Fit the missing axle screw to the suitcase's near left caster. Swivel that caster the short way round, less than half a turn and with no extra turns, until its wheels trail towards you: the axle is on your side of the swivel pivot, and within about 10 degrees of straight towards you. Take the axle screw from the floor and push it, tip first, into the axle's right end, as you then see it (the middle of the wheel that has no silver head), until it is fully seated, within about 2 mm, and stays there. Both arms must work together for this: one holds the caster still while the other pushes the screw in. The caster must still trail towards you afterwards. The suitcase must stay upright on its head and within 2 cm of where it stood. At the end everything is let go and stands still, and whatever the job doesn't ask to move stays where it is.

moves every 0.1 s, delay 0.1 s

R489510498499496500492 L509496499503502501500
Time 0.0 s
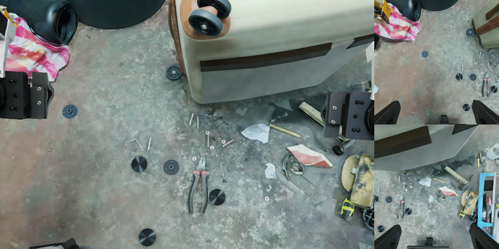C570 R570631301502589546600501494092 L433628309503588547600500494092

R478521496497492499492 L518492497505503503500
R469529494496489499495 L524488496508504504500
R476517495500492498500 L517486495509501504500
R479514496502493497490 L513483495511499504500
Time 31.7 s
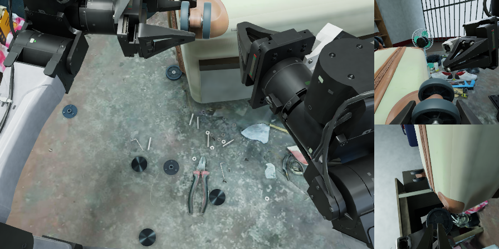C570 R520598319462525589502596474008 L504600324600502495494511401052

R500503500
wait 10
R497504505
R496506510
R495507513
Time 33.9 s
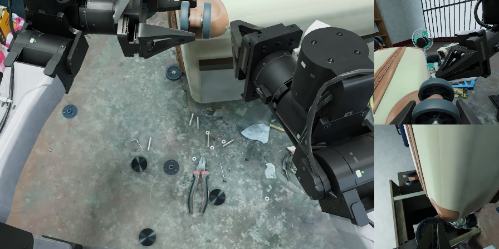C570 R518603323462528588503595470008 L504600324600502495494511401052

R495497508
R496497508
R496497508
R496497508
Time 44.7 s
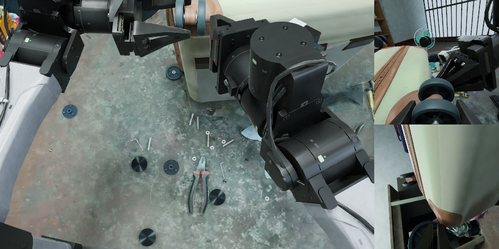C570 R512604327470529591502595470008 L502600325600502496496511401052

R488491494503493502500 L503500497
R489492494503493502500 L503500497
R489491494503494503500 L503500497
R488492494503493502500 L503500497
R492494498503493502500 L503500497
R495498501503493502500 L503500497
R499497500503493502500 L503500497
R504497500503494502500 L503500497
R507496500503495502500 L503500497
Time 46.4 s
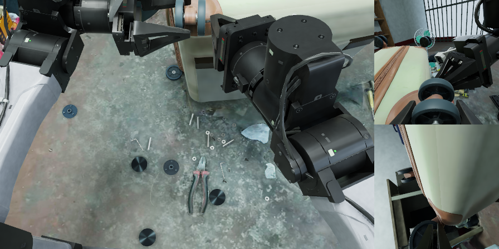C570 R512604327461530587501595468008 L502600325600502497496511401052

R510489498504503499500 L503500497
R508489498504503498500 L503500497
R508489498504503499500 L503500497
R509490498504503499500 L503500497
R509490499505503499500 L503500497
R509490498505503499500 L503500497
R509489498505503499500 L503500497
R509490499504503499500 L503500497
R509490499504503499500 L503500497
R508490499504503499500 L503500497
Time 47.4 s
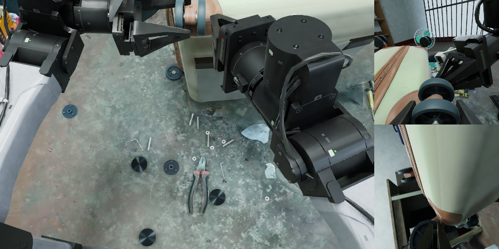C570 R512604327461530587502595469008 L502600325600502497496511401052

R508491499504503499500 L503500497
R507492499503503500500 L503500497
R505493500503502500500 L502500497
R503496501 L502501497
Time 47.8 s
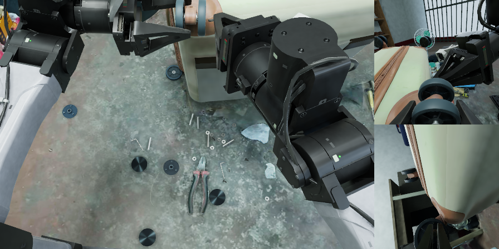C570 R513602326463527589502596472008 L503600325600502496496511401052

R504504504 L501501498
R503505504 L501501498
R502505504 L501501498
R502505504
R502505504
R501505503
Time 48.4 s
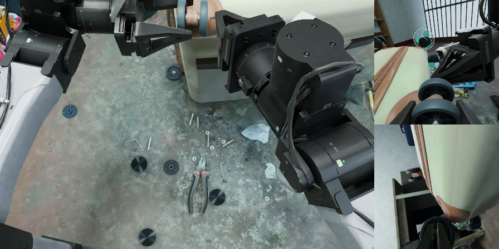C570 R513600326463525589502596474008 L503600324600502496496511401052

R500506503
R500509502497500499500
R501511502496501499500
R500511501496501499500
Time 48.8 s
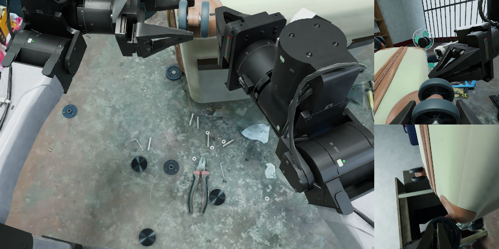C570 R513599326462523590501597476008 L504600324600502495495512401052

R500511501496500499500
R504509501496501499500
R507507501496501499500
R509507500496500499500
R510507499497500499500
R508506499497500499500
R505506497
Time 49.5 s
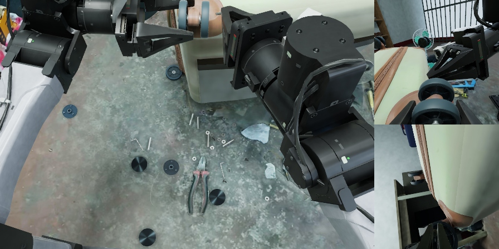C570 R515600327463524590501597474008 L504600324600502495495512401052

R505506497
R503506496
R501506496
R499506496
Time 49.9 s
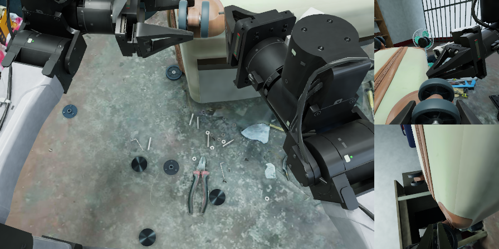C570 R516600328463524590500597474008 L504600324600502495495512401052

R498506496
R499506497
R500506497
R499506497
R499506497
R499506497
R499506497
R500505497
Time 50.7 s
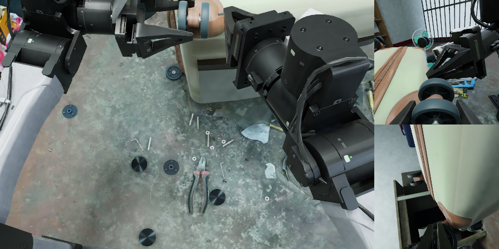C570 R516600327463525589501596473008 L504600324600502495494511401052

R501503498
R502500499
R502498499
R502497499
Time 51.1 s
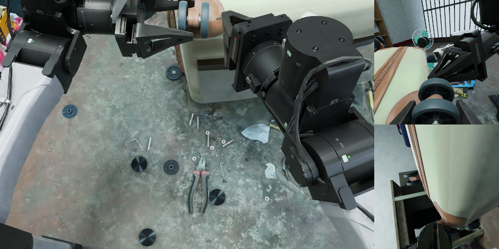C570 R516602327463527589502596471008 L504600324600502495494511401052

R501497499
R501497499
R501497499
R501497499
R501497499
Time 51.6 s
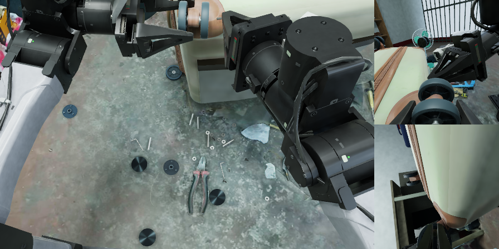C570 R516602327463527589502596471008 L504600324600502495494511401052

R501498499
R500498499
hold
hold
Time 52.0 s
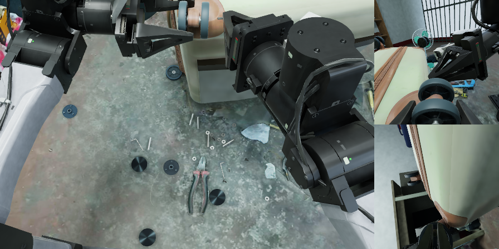C570 R516601327463527589502596472008 L504600324600502495494511401052

hold
R499500500
R498500498
R497500498
R497500497
R497500498
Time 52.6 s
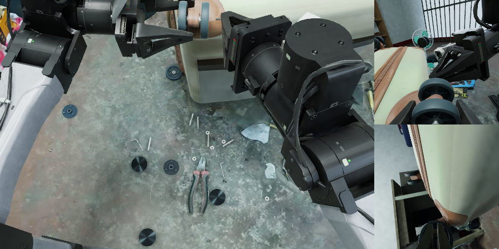C570 R515601326463527589502596472008 L504600324600502495494511401052

R498501499
hold
hold
hold
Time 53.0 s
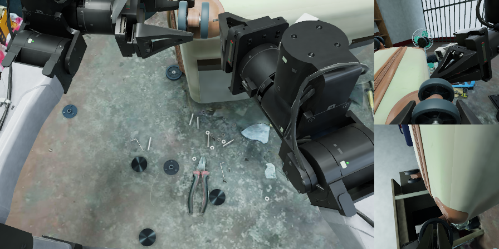C570 R514601326463526589502596472008 L504600324600502495494511401052

hold
R499502500
R498501500
R497501500
R497500500
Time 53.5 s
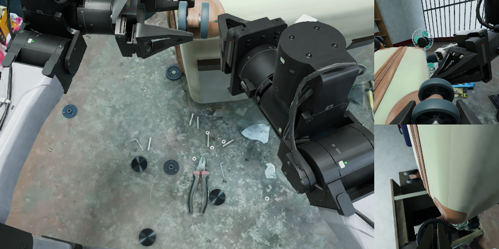C570 R514602325463527589503596472008 L504600324600502495494511401052

R497500501
R497499501
R498499502
R498499502
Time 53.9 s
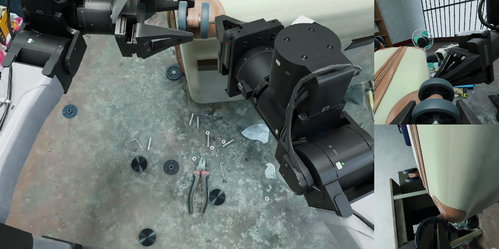C570 R513602325463527589503596472008 L504600324600502495494511401052

R498499502
R498499502
R498499502
R498499502
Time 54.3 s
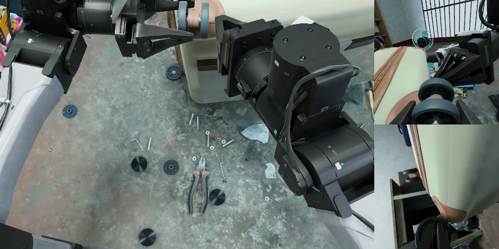C570 R513602325464527589503596472008 L504600324600502495494511401052

R498499502
R498499502
R499499502
R499499502
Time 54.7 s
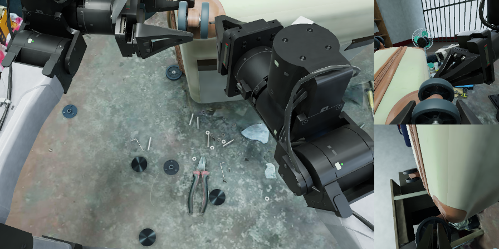C570 R513602325464527589502596472008 L504600324600502495494511401052

R499499502
R499499502
R499499502
hold
hold
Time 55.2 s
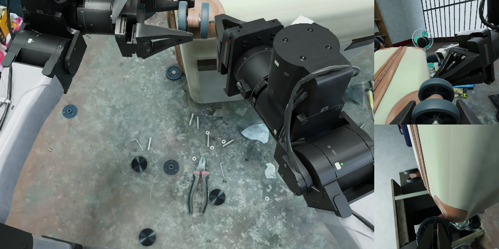C570 R513602325464527589502596472008 L504600324600502495494511401052

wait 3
R499500500
R498500500
R497500500
R496499499
R495499499
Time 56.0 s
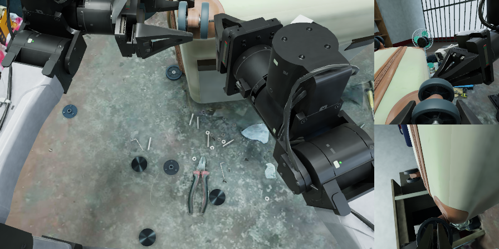C570 R513602326464526589501596472008 L503600324600502495494511401052

R494499499
R493499499
R492499500
R492499500
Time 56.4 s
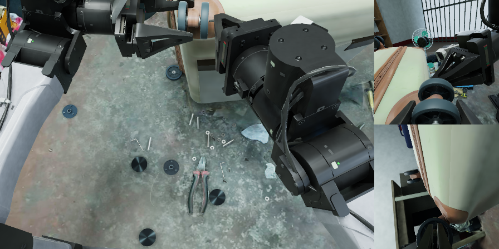C570 R513602326465526590502596472008 L503600324600502495494511401052

R492499500
R494500500
R496499499
R496499499
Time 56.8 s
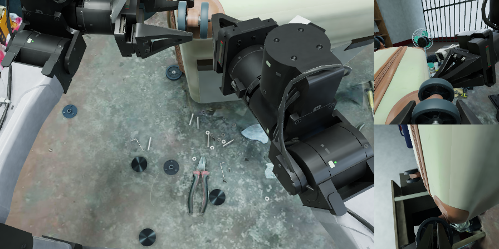C570 R512602326465526590502596472008 L503600324600502495494511401052

R496499499
R496499499
R496499499
R496499499
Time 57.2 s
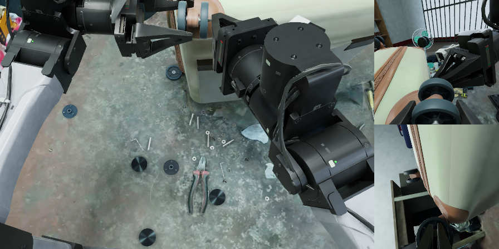C570 R512602326465527590502596472008 L503600324600502495495511401052

R497499499
hold
R502500500
R502500499
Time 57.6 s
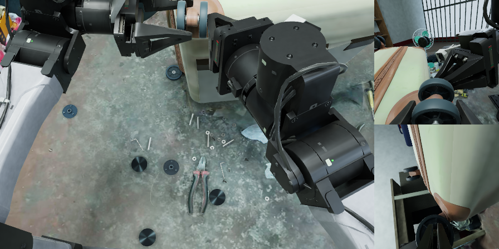C570 R510602326464527589502596472008 L503600324600502495495511401052

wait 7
R500500500
R498500500
R496500500
R494501500
R493500500
R491501500
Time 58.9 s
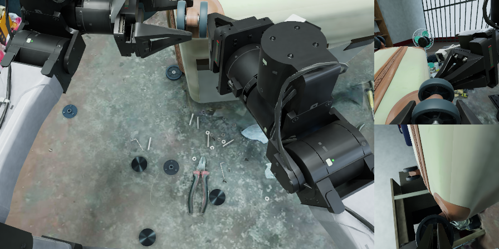C570 R510602326464527589502596472008 L503600324600502495495511401052

R491500500
R491500500
R491500500
R491500500
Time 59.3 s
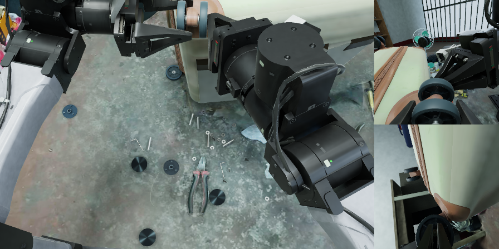C570 R510602326465527590502596472008 L503600324600502495495511401052

R491500500
R492501500
R492500500
R492500500500497500500
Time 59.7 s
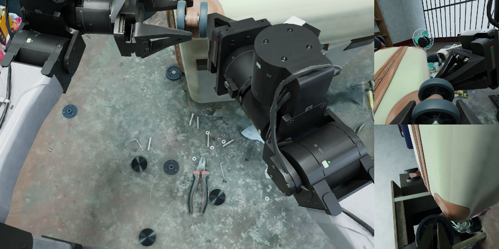C570 R510602326467527590502596472008 L503600324600502495495511401052

R492500500500497500500
R492500500500496501500
R492500500500496501500
R492500500500496501500
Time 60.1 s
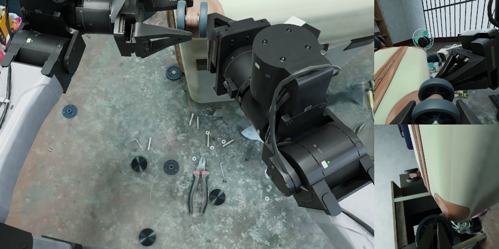C570 R510602326467527591502596472008 L503600324600502495495511401052

R492500500500496501500
R492500500500496501514
R492500500500496501511
R493500500500496501507
R494496499501497501500 L501500499
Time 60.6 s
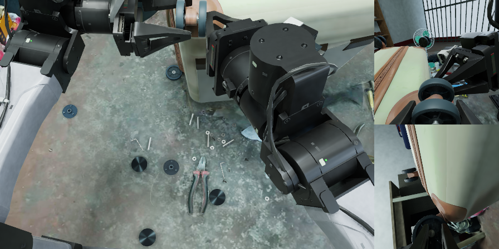C570 R510603326467528590502596471019 L503600324600502496495511401052

R494496499501497501500 L502500498
R494496499501497501500 L502500498
R497496499501497501500 L502500498
R499496498501497501500 L502500498
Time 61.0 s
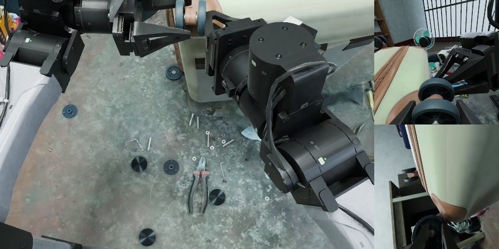C570 R510603326467528590502596471019 L503600325600502496496511401052

R501496498501497501500 L502500498
R502496498501497501500 L502500498
R509496497502497501500 L502500498
R516495496 L502500498
R524494491502499500506 L502500498
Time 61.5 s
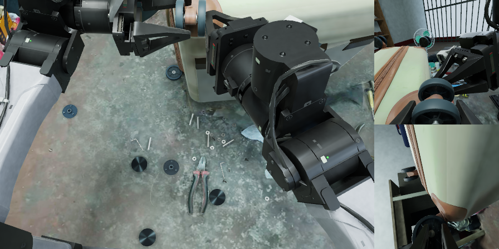C570 R510603326464528589501596470018 L503600325600502496496511401052

R532493487502501499506 L502500498
R539491481503504498511 L502500498
R543493479502506497508 L502500498
R544501482500509495505 L502500498
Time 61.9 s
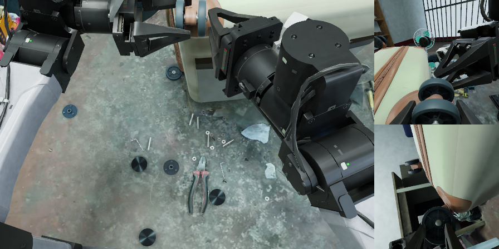C570 R511598323455524586499596473029 L503600324600502496495511401052

R540509486497510494509
R537516489495510493509
R536519490494511493505 L498500502
R536518491495511494500 L497500503
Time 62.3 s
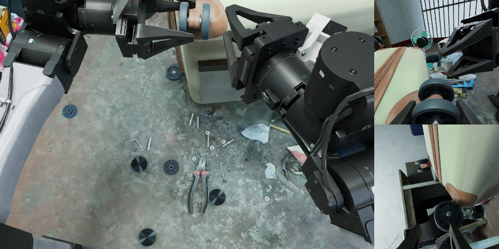C570 R516594319453520586499597477039 L504600323600502494493511401052

R535516490495511494500 L497500503
R535516491495511494500 L498500502
R534515491495511494500 L498500502
R532515492495512494500 L498500502
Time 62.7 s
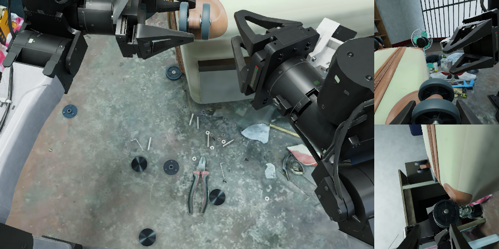C570 R518594317453521586499597476039 L504600323600502494493511401052

R530515493496512494500 L498500502
R529515495496512494500
R528515496496512494500
R528516497496512494500
